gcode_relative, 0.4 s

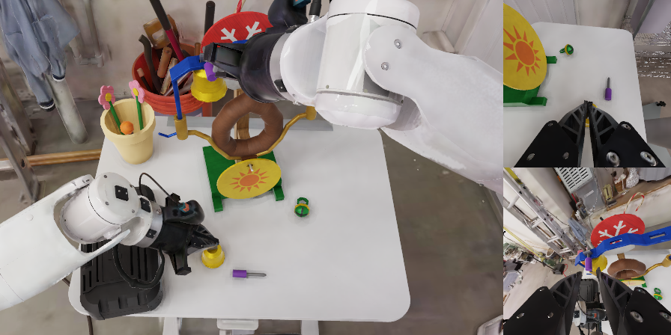R 465 2 420, 60 49 -63, 20 -86 -48, 23. L 376 33 59, 13 -63 -76, -98 -19 0, 5. Camera 7 -15 868, 56 -3 -83, -1 -100 3

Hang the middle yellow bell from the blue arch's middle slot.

T2 G91 G1 X-0.6 Y1.0 Z47.9 A0.0 B0.0 C0.0 S0.0
